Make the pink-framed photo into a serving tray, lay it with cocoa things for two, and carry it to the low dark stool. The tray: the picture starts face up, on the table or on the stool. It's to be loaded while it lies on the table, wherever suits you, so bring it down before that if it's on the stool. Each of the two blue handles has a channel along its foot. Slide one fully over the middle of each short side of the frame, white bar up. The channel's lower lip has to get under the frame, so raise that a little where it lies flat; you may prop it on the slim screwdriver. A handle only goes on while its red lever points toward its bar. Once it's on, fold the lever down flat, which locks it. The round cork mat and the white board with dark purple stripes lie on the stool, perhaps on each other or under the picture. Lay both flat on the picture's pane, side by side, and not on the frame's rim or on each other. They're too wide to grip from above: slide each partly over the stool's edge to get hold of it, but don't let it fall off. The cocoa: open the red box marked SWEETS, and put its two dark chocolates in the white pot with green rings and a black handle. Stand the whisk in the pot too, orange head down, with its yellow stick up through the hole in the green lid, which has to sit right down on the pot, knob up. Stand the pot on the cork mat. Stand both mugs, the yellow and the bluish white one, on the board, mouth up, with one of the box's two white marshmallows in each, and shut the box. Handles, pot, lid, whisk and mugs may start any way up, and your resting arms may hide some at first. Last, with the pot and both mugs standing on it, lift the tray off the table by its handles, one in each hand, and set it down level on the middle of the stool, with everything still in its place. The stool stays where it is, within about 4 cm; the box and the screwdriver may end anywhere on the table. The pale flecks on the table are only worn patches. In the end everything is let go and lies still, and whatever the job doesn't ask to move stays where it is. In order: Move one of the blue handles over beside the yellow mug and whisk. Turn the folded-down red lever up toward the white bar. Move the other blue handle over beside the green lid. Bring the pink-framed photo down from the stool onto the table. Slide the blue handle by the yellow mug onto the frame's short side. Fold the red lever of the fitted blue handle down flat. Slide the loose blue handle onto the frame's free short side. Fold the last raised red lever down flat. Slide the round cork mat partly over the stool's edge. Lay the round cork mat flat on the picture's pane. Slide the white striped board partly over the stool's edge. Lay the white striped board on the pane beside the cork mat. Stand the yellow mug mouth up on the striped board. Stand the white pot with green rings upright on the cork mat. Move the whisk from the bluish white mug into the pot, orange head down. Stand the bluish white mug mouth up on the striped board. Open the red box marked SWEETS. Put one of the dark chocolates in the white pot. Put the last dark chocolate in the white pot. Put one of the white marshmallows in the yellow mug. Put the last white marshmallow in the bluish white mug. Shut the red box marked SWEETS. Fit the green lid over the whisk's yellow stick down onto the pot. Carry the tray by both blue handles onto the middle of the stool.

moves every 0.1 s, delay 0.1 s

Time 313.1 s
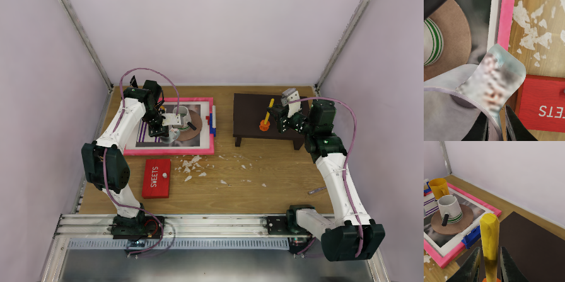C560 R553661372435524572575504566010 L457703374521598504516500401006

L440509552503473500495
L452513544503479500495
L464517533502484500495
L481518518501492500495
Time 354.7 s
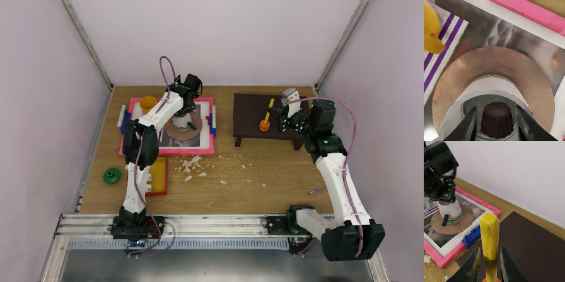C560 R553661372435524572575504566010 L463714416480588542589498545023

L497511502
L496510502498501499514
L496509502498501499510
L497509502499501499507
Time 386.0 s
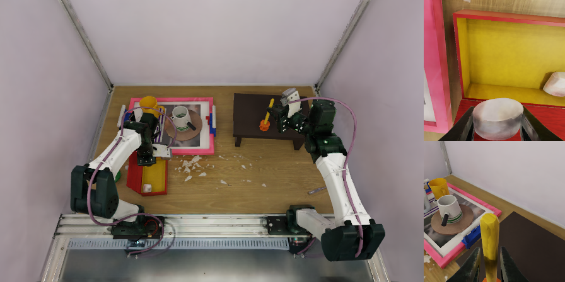C560 R553661372435524572575504566010 L438720353488599504519506402028

L504461556516468483500
L503463560515468482500
L501469561513470482500
L500473563512472483500
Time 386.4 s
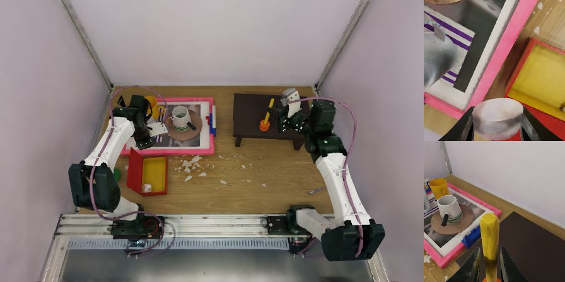C560 R553661372435524572575504566010 L438708370499598518548516414028

L499479562510474483500
L498484561508475484500
L496489562507477484500
L494491563507477485500
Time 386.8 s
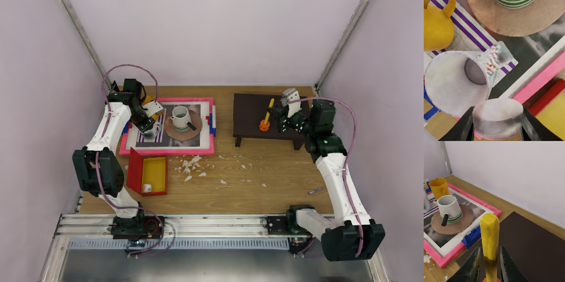C560 R553661372435524572575504566010 L436702391508596528571514431028

L492496562506479485500
L490499560506480485500
L489501556505481486500
L488503552505483487500
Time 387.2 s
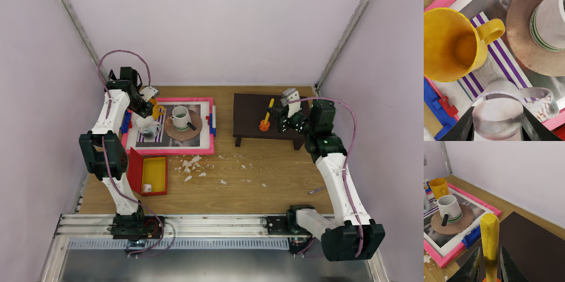C560 R553661372435524572575504566010 L433702407512594532583508445028

L489502545505485489500
L490501539505488491500
L493498529505491493500
L495496523505493495500
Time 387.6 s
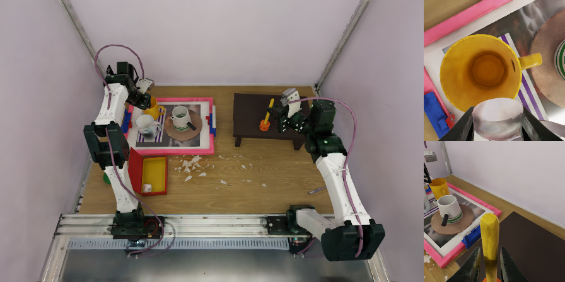C560 R553661372435524572575504566010 L429705419516592536590501457028

L498495515505496496500
L500494511504497497500
L500494510504498497500
L499494509504498498500
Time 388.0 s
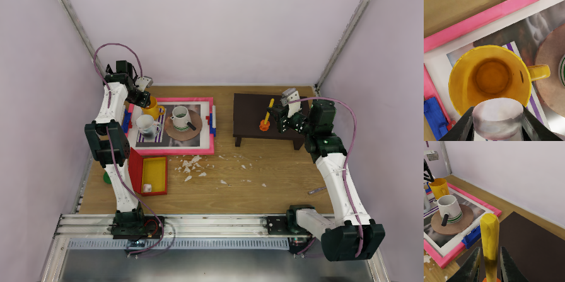C560 R553661372435524572575504566010 L428705421517591537592499460028

L499494509504499498500
L499495509504499499500
L499495508503499499500
L499497506
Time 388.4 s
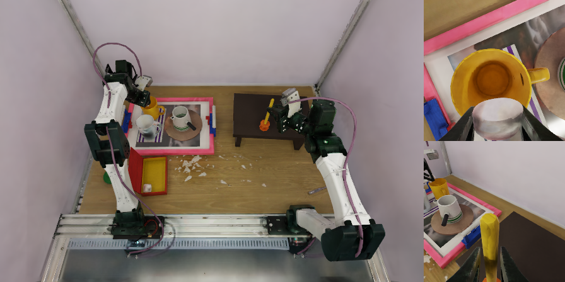C560 R553661372435524572575504566010 L428704422517591539592499461028

L500499504
hold
hold
hold
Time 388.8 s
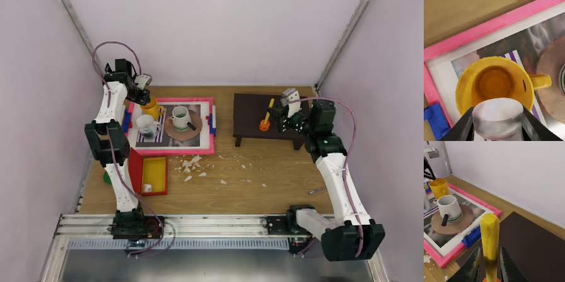C560 R553661372435524572575504566010 L428704424518590540592499461028

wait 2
L500502502501500500490
L500504505
L501512509
L502521511
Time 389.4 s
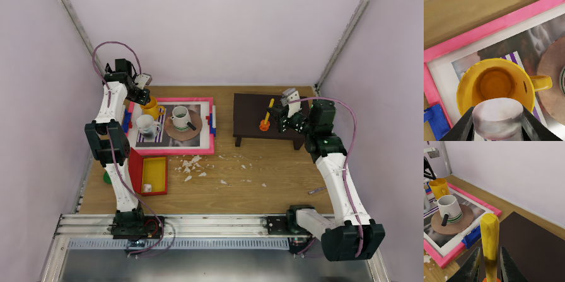C560 R553661372435524572575504566010 L428704424517590541592500462027

L504527512
L505530512
L506528508
L505527505
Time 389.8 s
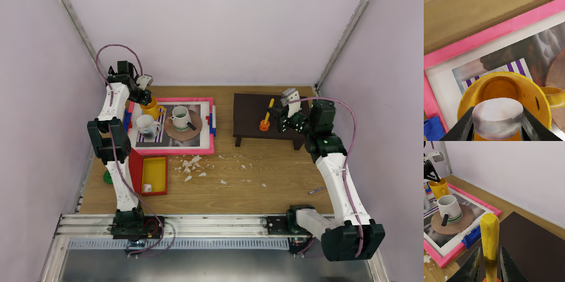C560 R553661372435524572575504566010 L427709429517589542593500462027

L505522502
L505517500
L505513498
L505512496497501500490
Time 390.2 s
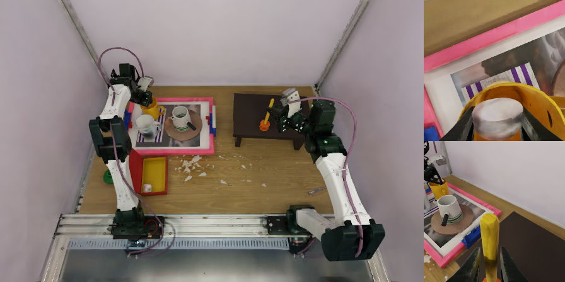C560 R553661372435524572575504566010 L427713431517589543593500463027

L505512495497501500517
L505512495496501500517
L505511495497501500514
L505507496
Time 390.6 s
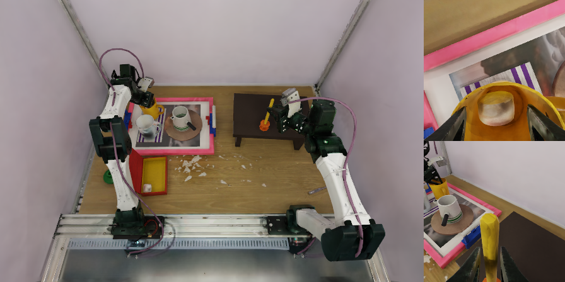C560 R553661372435524572575504566010 L427714430517589542593500463043

L503505497
L500502498
L498500495498500501500
L497498492
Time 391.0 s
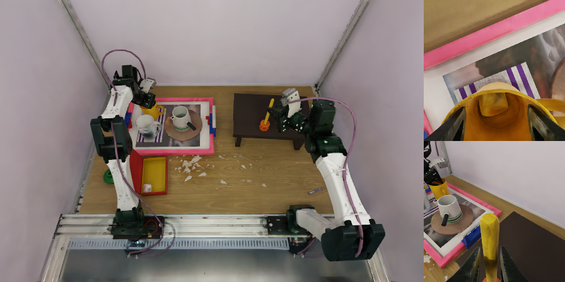C560 R553661372435524572575504566010 L429715430518589541592499462043

L496491489
L495484485
L493478483
L492471481
L493469483
L494466487
L494466492504500501500
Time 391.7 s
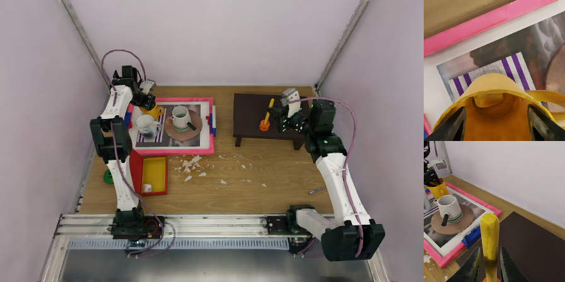C560 R553661372435524572575504566010 L429716426519591536592496462043

L494466496505500501500
L494466498506500501500
L493467499506500501500
L493467499506500501500
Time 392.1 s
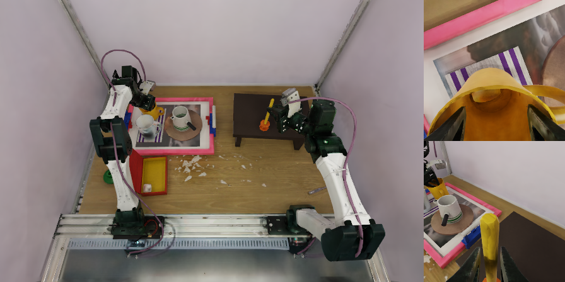C560 R553661372435524572575504566010 L429716425519592535592496462043

L493467499506500501500
L494468500507500501500
L496474502506500501500
L499487502504501501500
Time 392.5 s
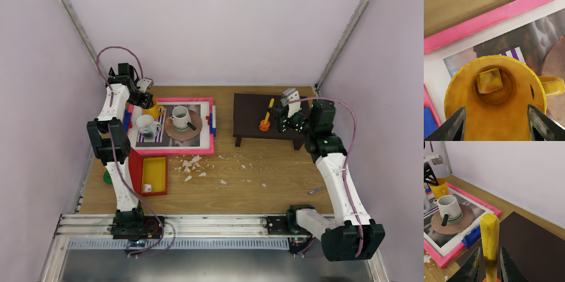C560 R553661372435524572575504566010 L428709424518590539593498462043

L501500502
L501509501
L501510501
L501510501
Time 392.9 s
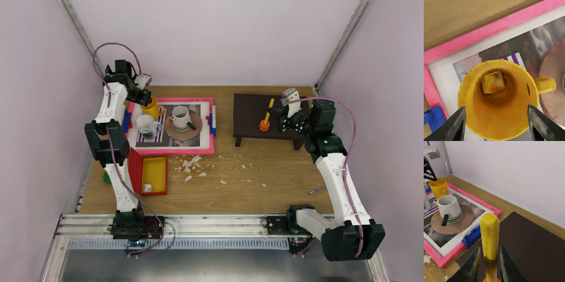C560 R553661372435524572575504566010 L427704425517589542592500462043

L501510501
L501510501
L501510501
L500510501
L500509501
L500509501
L500507500
L500504500
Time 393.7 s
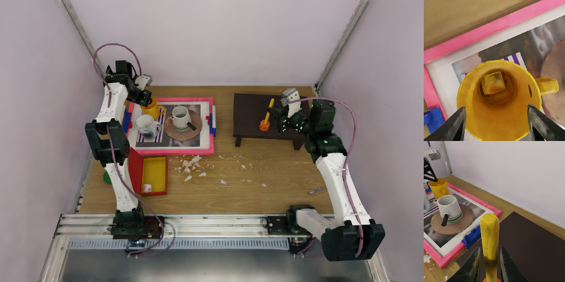C560 R553661372435524572575504566010 L427706425517589541592500462043

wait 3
L500498496499501500500
L500498493498502501500
L501496486497505502500
L502494478496508503500
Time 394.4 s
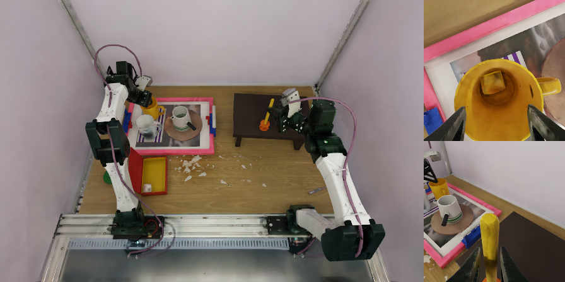C560 R553661372435524572575504566010 L427707425518590540592500461043

L503491469494511505500
L504486461493513506500
L504475454494515507500
L504468449495517508500
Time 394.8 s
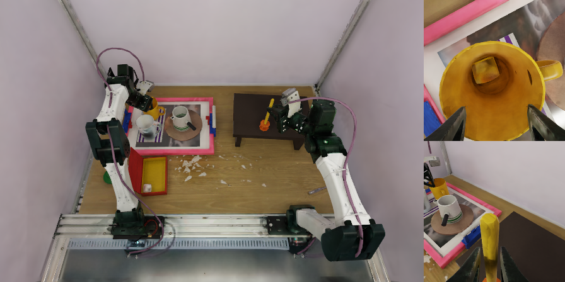C560 R553661372435524572575504566010 L428711419518593532588499453043

L503466444495519509500
L503468441494520510500
L504473435492523511500
L506477430490525512500
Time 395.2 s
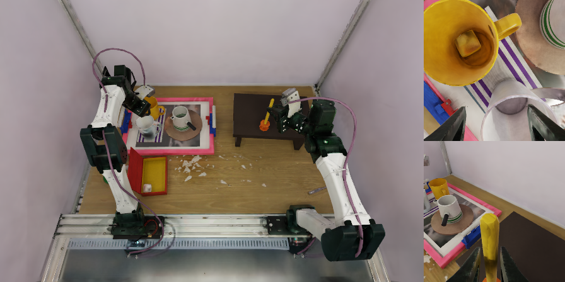C560 R553661372435524572575504566010 L429705406516595525580502440043

L507482423489528514500
L508485419489530515500
L508494414488531515500
L507500413487532515500
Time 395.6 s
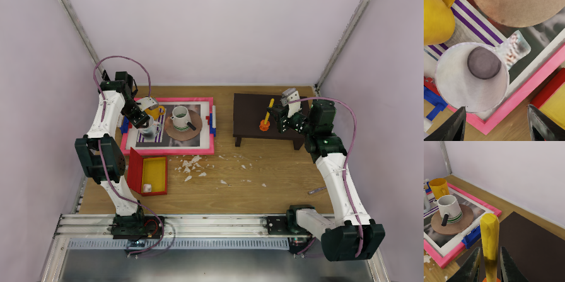C560 R553661372435524572575504566010 L432703387510599513563504422043

L506511417487530514500
L504519422487528514500
L503524430489526513500
L501525438490524512500
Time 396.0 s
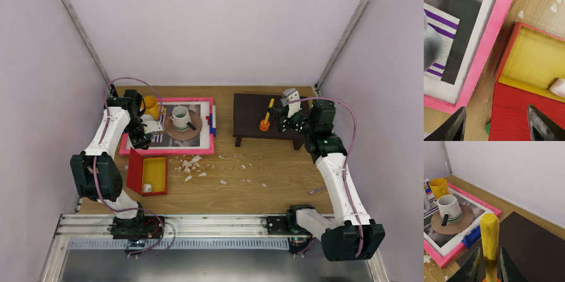C560 R553661372435524572575504566010 L435709362500600499539499408043

L501526443492522511505
L501528446492521511505
L501527448492520510500
L501525451492519509500
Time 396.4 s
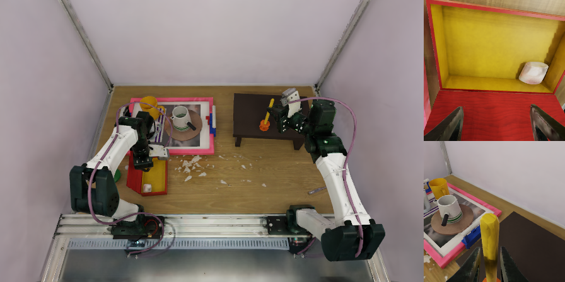C560 R553661372435524572575504566010 L438721340488599487516489402047

L499516464495514507500
L497510473496511505500
L496501486498506504500
L496498491499504503500
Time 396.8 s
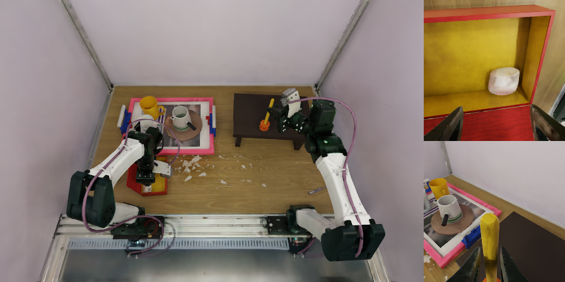C560 R553661372435524572575504566010 L438727332483597484506485401047

L496496493499503503500
L496496492499503502500
L496496492499502502500
L496496491498502502500
